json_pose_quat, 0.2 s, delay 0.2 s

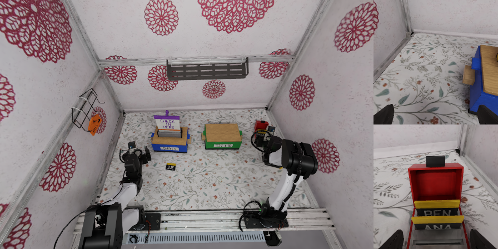R 464 -432 46, 92 -18 -35, -20 -98 -4, 72. L 335 345 124, 93 20 -32, 21 -98 -1, 92. Camera -115 52 888, 64 1 -77, -2 -100 -3
{"right": {"position": [0.464, -0.432, 0.046], "rotation": [0.042, 0.816, -0.094, 0.570], "gripper": 0.072}, "left": {"position": [0.335, 0.345, 0.124], "rotation": [0.063, -0.809, -0.083, -0.579], "gripper": 0.092}}

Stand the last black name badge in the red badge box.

{"right": {"position": [0.451, -0.429, 0.105], "rotation": [0.045, 0.800, -0.087, 0.592]}, "left": {"position": [0.271, 0.251, 0.103], "rotation": [0.014, -0.933, 0.011, -0.359], "gripper": 0.087}}
